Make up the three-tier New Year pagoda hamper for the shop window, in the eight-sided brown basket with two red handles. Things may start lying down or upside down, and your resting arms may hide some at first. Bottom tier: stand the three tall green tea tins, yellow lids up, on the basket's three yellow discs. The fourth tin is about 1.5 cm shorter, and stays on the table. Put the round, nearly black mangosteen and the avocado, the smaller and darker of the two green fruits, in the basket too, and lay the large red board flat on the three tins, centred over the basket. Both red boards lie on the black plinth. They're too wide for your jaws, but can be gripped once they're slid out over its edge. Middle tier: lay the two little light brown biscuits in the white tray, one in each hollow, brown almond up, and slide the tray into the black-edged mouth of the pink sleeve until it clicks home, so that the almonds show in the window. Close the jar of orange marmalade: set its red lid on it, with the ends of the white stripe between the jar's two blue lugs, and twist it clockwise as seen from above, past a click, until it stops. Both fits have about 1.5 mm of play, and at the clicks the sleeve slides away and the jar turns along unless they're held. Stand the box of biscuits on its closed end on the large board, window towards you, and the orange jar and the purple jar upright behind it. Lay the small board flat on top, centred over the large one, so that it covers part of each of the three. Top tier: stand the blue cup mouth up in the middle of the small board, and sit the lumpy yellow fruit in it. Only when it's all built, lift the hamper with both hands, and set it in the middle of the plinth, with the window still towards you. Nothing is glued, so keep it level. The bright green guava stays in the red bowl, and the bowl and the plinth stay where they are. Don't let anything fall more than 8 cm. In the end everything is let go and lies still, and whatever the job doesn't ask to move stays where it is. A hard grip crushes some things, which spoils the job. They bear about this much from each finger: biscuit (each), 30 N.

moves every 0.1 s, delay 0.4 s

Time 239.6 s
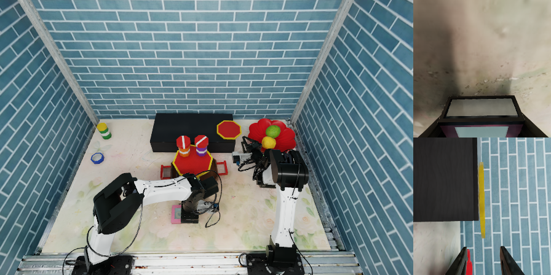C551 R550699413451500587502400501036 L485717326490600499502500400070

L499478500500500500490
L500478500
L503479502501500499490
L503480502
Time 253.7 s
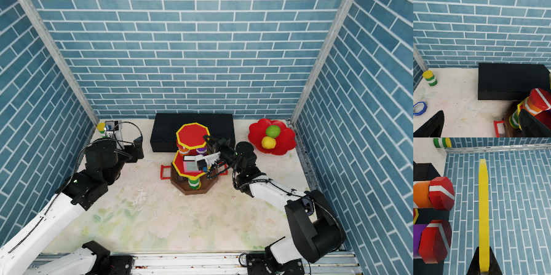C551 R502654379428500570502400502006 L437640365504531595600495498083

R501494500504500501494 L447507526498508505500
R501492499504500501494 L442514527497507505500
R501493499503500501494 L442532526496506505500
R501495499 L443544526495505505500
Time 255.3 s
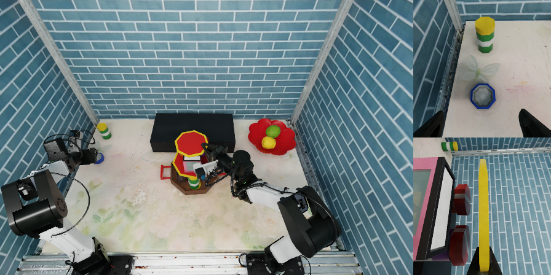C551 R500662376428501569501400502006 L369696389493564577600502507083

L500503503
L499502503
L500501503
L500501503
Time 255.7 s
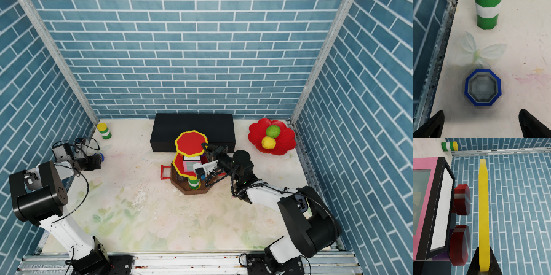C551 R500662376428501569501400502006 L368709388495571570600499508083

L500502502
L500502501
L501502501
hold
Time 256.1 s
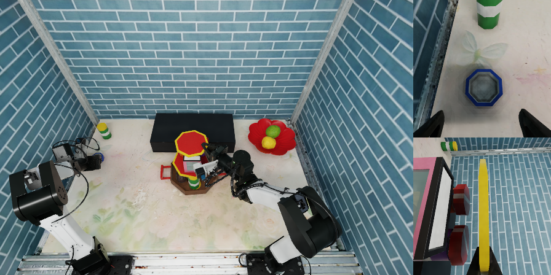C551 R500662376428500569501400501006 L368709388495571571600500508083

hold
hold
R497504496502491500495 L501506509
R493507491504483501494 L500511517501501500500
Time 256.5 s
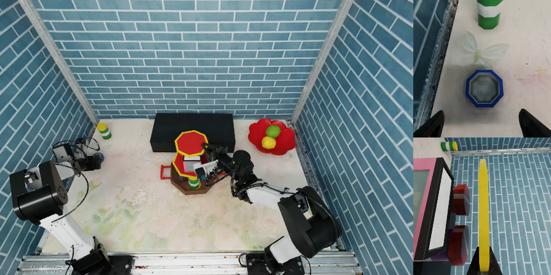C551 R500662376428500569501400501006 L368709388494571571600500508083

R494513494503483500494 L501517520
R497519501501486499495 L502519518
R500517504500492499495 L501515514
R502513506500497499494 L499511513501499500500
R502506505 L497505510
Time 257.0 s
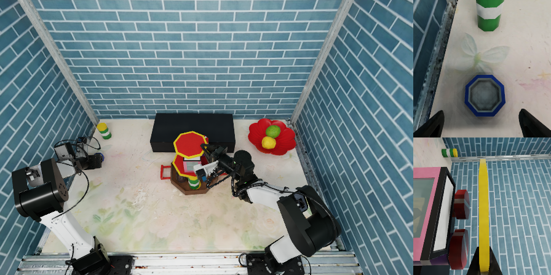C551 R499661374424499565502400500006 L368711391495570571600500507083

R502503504 L498503508
R502503504 L499502504
R502504504 L500501502
R502504504
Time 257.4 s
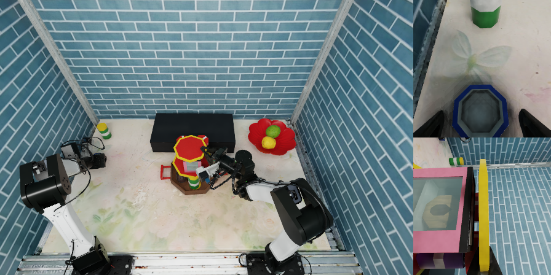C551 R499667375419501559501400502006 L368718396496570571600499506083

R501503503
R500501502
hold
L500501499499500500460
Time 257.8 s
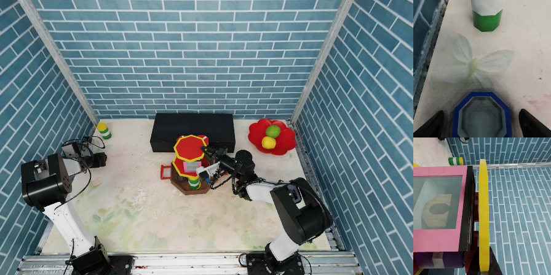C551 R499667376419500559501400501006 L368718398496570572600499506083

L500501499499500500460
L500501499499500500479
L500501499499500500489
L500501499499500499489
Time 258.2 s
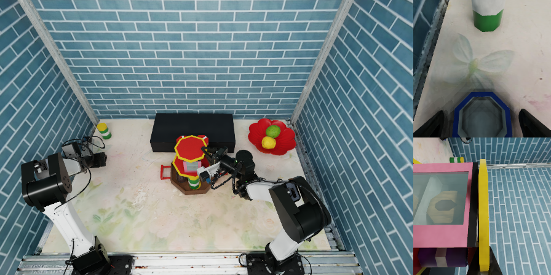C551 R500668376419501558500400501006 L368718398496570572600499507074

L500501499500500499489
L502494496499500499490
L504486493497500498490
L503483495498500499490
L502480496
